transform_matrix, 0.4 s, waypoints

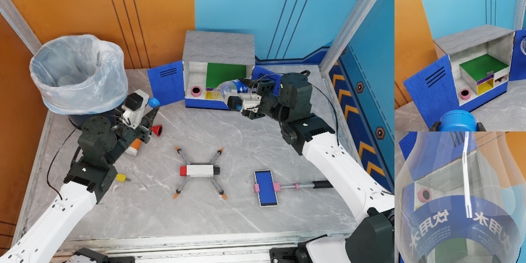R 443 -128 271, 74 57 -35, 53 -18 82, 54. L 385 121 294, 83 -55 -13, -56 -81 -15, 30. Camera 2 18 860, 47 -3 -88, -5 -100 0
right matrix: -0.405 0.534 0.742 0.443 0.801 -0.185 0.570 -0.128 0.442 0.825 -0.353 0.271; gripper: 0.054
left matrix: 0.028 -0.564 0.825 0.385 -0.197 -0.813 -0.549 0.121 0.980 -0.148 -0.134 0.294; gripper: 0.030

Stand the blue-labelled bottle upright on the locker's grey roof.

right matrix: -0.339 0.540 0.770 0.454 0.728 -0.368 0.578 -0.133 0.596 0.757 -0.269 0.310; gripper: 0.015
left matrix: 0.064 -0.513 0.856 0.411 -0.170 -0.851 -0.497 0.160 0.983 -0.114 -0.141 0.336; gripper: 0.000
